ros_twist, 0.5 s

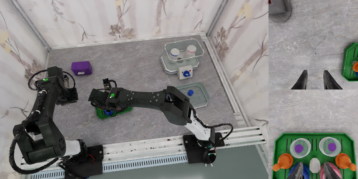R 265 144 79, 52 11 -85, 20 -98 0, 37. L 268 348 106, 16 2 -99, 15 -99 0, 28. Camera -108 42 872, 46 -3 -89, -11 -99 -2

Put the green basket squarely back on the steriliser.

right_twist: {linear: {x: -0.002, y: -0.005, z: -0.025}, angular: {x: -0.01, y: 0.01, z: 0.00}}
right_gripper: {position: 0.037}
left_twist: {linear: {x: -0.001, y: 0.000, z: 0.000}, angular: {x: 0.00, y: 0.00, z: 0.00}}
left_gripper: {position: 0.028}
